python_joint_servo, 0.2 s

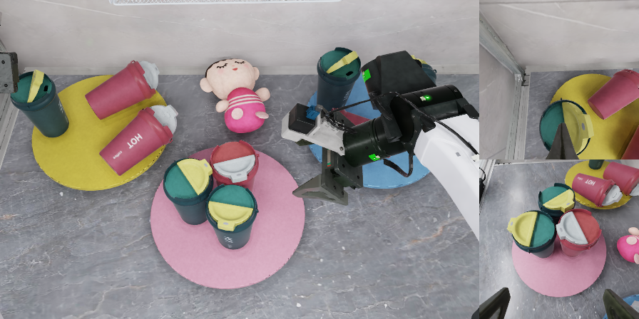R joints 15 104 97 -63 -44 -62, 358 -83 233, 6 74 -67, 100 -9 -1, 92. L joints 17 121 118 -41 15 14, 564 433 234, 73 -5 -68, -6 -100 1, 0. Camera -4 -6 866, 51 3 -86, 1 -100 -2
right.servo_j([0.269, 1.822, 1.697, -1.092, -0.773, -1.077])
right.gripper.move(0.092)
left.servo_j([0.291, 2.120, 2.067, -0.717, 0.262, 0.246])
left.gripper.move(0.000)

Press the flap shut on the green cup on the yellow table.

right.gripper.move(0.093)
left.servo_j([0.265, 2.048, 1.921, -0.584, 0.232, 0.212])
